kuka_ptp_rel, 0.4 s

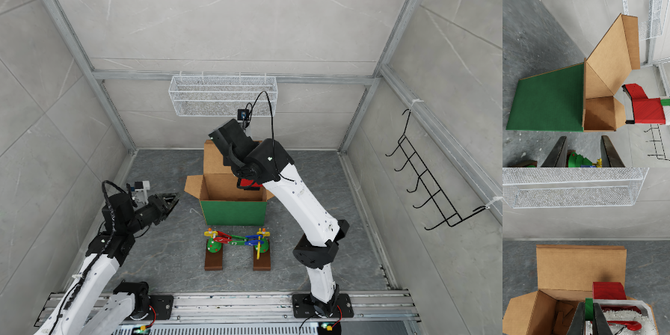R joints 52 113 150 -81 40 35, 350 -29 411, 85 4 -53, 2 -100 -5, 6. L joints -3 46 33 -7 34 -58, 284 196 233, 75 -60 -29, 0 -43 90, 32. Camera -124 -42 876, 65 -2 -76, -1 -100 2

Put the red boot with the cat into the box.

R: PTP_REL {A1 1.12, A2 0.33, A3 -1.45, A4 1.60, A5 0.67, A6 0.68}
R: GRIP(0.0)
L: GRIP(31.9)
